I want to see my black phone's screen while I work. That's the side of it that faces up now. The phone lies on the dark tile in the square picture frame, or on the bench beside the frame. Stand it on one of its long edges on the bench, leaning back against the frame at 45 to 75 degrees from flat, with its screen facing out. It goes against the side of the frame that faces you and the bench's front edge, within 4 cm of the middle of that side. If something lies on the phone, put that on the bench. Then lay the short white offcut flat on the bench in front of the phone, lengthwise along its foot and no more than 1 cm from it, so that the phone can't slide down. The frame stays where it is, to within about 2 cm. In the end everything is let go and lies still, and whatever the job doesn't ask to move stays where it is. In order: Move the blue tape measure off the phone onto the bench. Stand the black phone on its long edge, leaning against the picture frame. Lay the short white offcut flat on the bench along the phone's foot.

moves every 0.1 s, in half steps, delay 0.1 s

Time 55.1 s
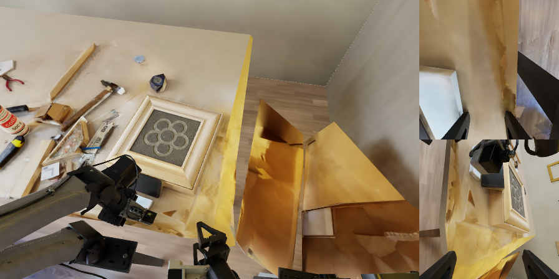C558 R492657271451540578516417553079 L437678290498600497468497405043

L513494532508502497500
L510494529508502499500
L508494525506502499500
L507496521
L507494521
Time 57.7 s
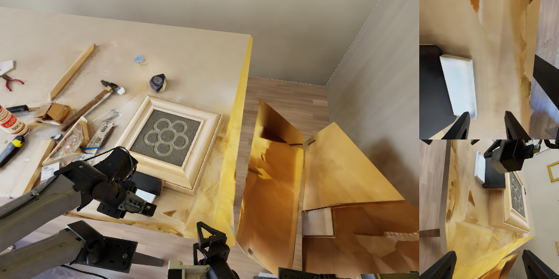C558 R492657271451540578516417553079 L439666296504600508468509406042

L457410452479500511500
L460444445477502511500
L467476442477504511500
L474504443475504512500
L479508453479502509500
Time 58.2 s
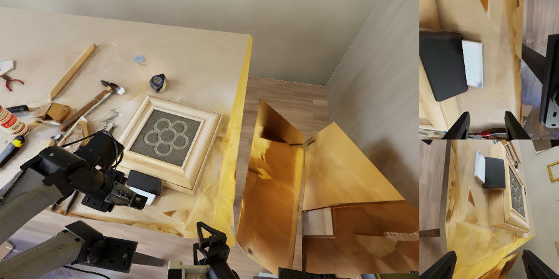C558 R492657271451540578516417553079 L436654295502600507468507405042

L482506460483502507500
L484506462485502506500
L487506468487502506500
L490506475488500504500
L493506481492500503500
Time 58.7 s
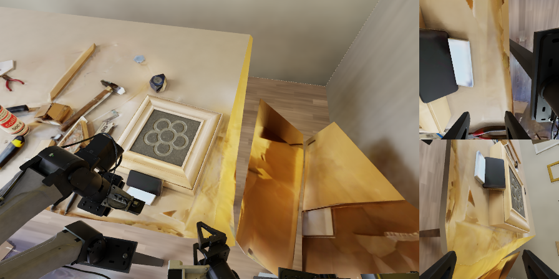C558 R492657271451540578516417553079 L434654292499600501467501405042

L496504488
L499504492
L499504496
L502504498
hold
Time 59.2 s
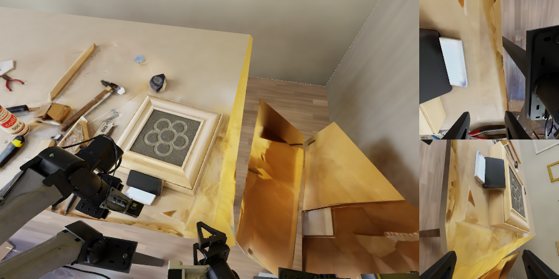C558 R492657271451540578516417553079 L433655290498600499467499405042

hold
hold
hold
hold
hold
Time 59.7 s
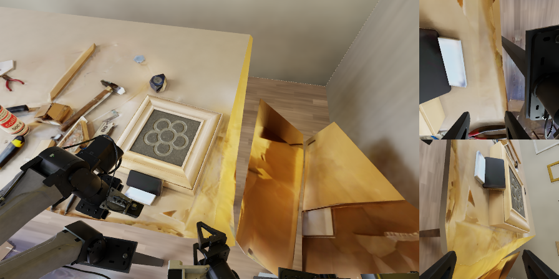C558 R492657271451540578516417553079 L433655290498600499467499405042

hold
hold
hold
hold
hold
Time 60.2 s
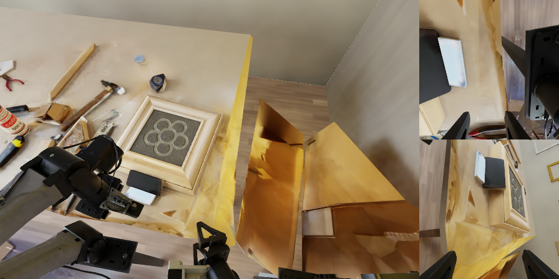C558 R492657271451540578516417553079 L433655290498600499468499405042

hold
hold
hold
hold
hold
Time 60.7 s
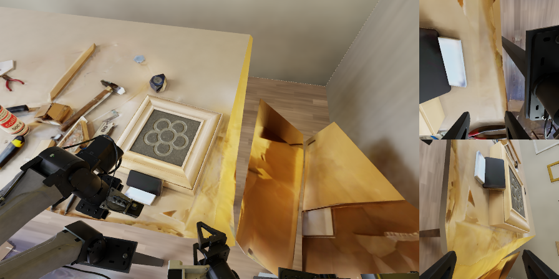C558 R492657271451540578516417553079 L433655290498600499468499405042

done
